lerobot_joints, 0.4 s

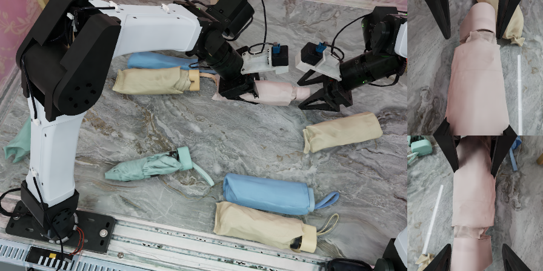R joints 9 116 82 -53 -44 -85, 358 -128 76, -8 70 -71, 100 9 -3, 58. L joints -34 117 83 -31 30 45, 347 -25 69, 4 -62 -78, -100 -9 2, 40. Camera -120 4 706, 47 9 -88, 19 -98 1
{"right_j1.pos": 9.1, "right_j2.pos": 116.3, "right_j3.pos": 82.3, "right_j4.pos": -53.5, "right_j5.pos": -44.1, "right_j6.pos": -85.1, "right_grip.pos": 62, "left_j1.pos": -33.5, "left_j2.pos": 117.0, "left_j3.pos": 83.3, "left_j4.pos": -30.5, "left_j5.pos": 30.1, "left_j6.pos": 44.6, "left_grip.pos": 43}

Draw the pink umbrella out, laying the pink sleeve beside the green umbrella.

{"right_j1.pos": 9.5, "right_j2.pos": 116.4, "right_j3.pos": 81.9, "right_j4.pos": -53.2, "right_j5.pos": -43.1, "right_j6.pos": -84.3, "right_grip.pos": 19, "left_j1.pos": -33.5, "left_j2.pos": 117.0, "left_j3.pos": 83.3, "left_j4.pos": -30.6, "left_j5.pos": 30.2, "left_j6.pos": 44.8, "left_grip.pos": 0}
